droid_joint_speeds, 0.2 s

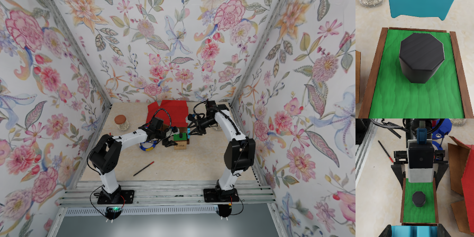R joints 8 101 93 -77 -52 -83, 317 -131 216, -6 78 -62, 100 5 -2, 48. L joints -34 107 69 -11 40 36, 319 -43 102, 4 -81 -58, -100 -6 1, 67. Camera -121 -50 881, 63 -1 -78, -2 -100 0

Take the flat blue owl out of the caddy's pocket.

[-0.23, 0.02, 0.25, -0.43, 0.19, 0.07, 0.54, 0.00, 0.00, 0.00, 0.00, 0.00, 0.00, 0.37]
